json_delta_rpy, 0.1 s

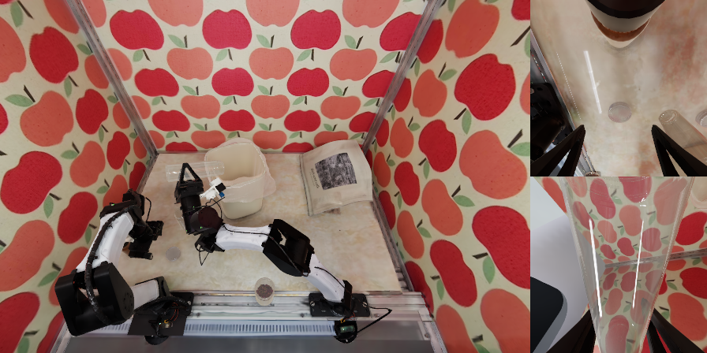R 303 207 363, 86 27 44, 28 47 -84, 53. L 171 361 94, 1 1 -100, 100 -7 1, 86. Camera -146 -42 877, 64 0 -77, 1 -100 1

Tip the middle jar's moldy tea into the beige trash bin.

{"right": {"position": {"x": -7.6, "y": 8.3, "z": -21.8}, "rotation": {"roll": -8.6, "pitch": -3.5, "yaw": 1.4}, "grip": 0.53}, "left": {"position": {"x": -0.1, "y": 1.5, "z": 0.8}, "rotation": {"roll": 0.1, "pitch": 0.1, "yaw": 0.5}}}
